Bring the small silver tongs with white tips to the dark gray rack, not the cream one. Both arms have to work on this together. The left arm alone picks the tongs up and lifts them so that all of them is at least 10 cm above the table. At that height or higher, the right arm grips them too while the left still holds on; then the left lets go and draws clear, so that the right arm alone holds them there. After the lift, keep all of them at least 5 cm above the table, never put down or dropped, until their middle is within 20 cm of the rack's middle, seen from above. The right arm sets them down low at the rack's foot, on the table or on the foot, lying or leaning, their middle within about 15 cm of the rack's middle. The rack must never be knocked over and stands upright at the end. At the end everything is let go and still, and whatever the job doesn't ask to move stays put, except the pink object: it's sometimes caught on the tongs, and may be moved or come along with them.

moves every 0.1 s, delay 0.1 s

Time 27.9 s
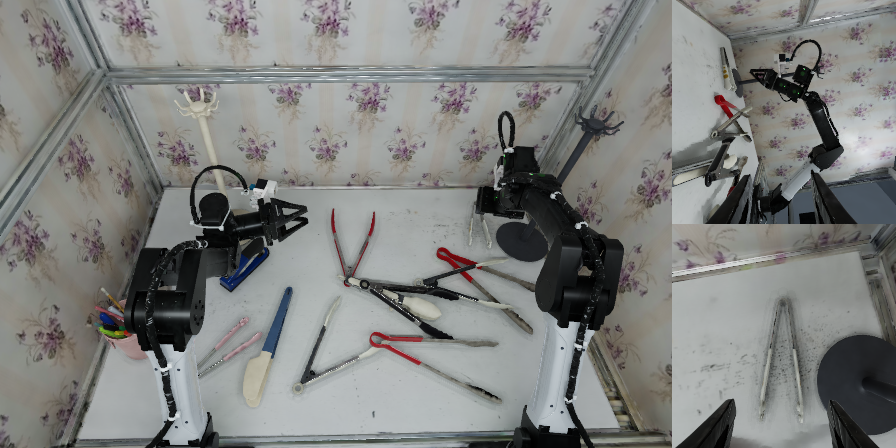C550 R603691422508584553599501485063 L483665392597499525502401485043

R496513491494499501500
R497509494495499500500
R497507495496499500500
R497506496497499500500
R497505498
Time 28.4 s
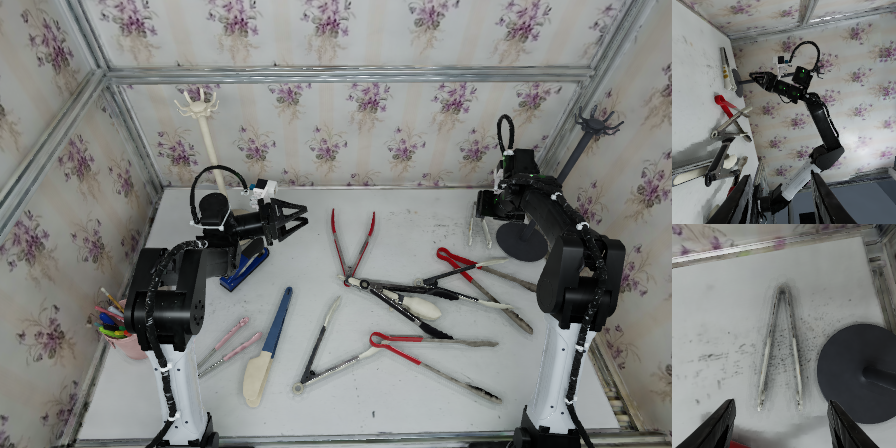C550 R602692420508586550599500485063 L483665392597499525502401485043

R497504499
R499504499
R500503500
R500503501
R501503501
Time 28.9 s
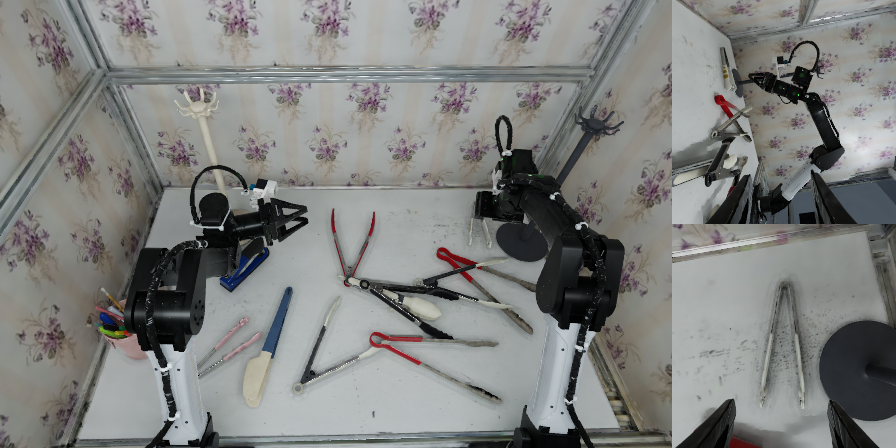C550 R602693419507587549599500485063 L483665392597499525502401485043

R501503501
R500503501
R501502501
R501502501
R500502501
R500502501
R500502501
R500502501
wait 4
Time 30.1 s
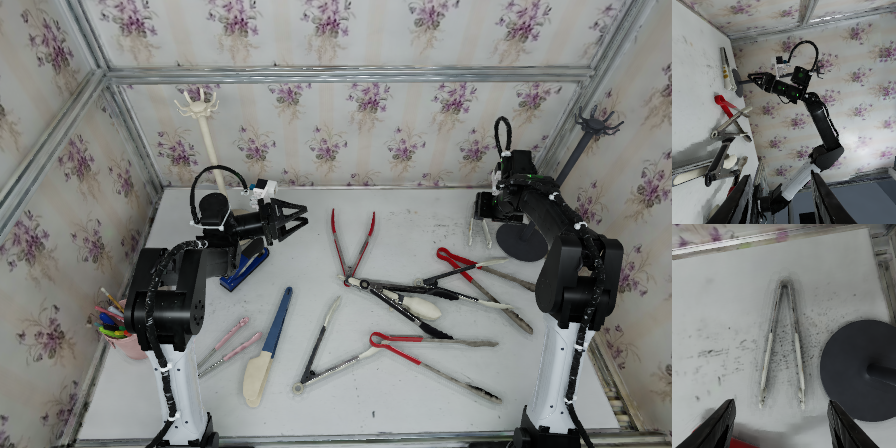C550 R602694419507587549599500485063 L483665392597499525502401485043

hold
hold
hold
hold
hold
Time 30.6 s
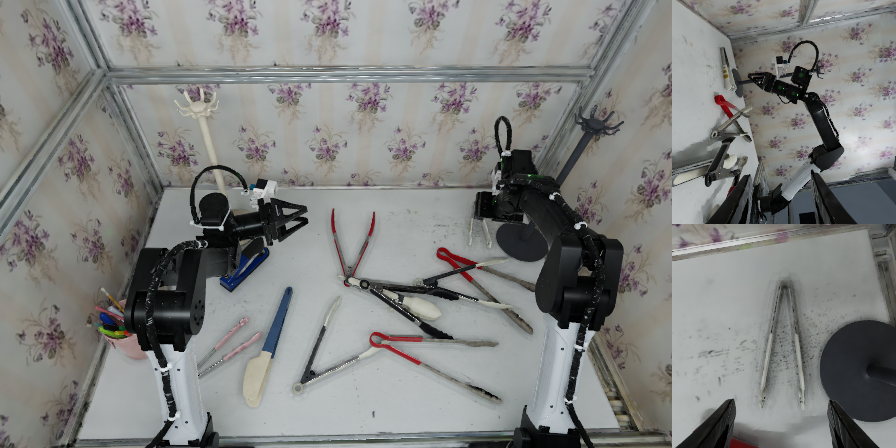C550 R602693419507587549599500485063 L483665392597499525502401485043

hold
hold
hold
hold
hold
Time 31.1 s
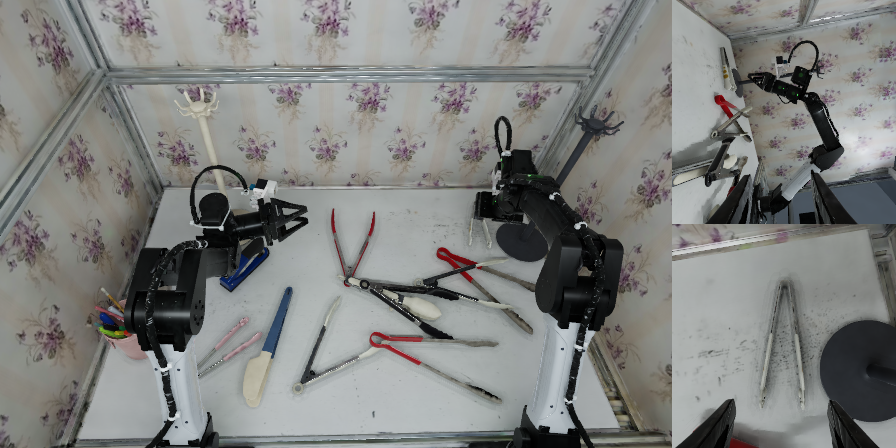C550 R602693419507587549599500485063 L483665392597499525502401485043

done
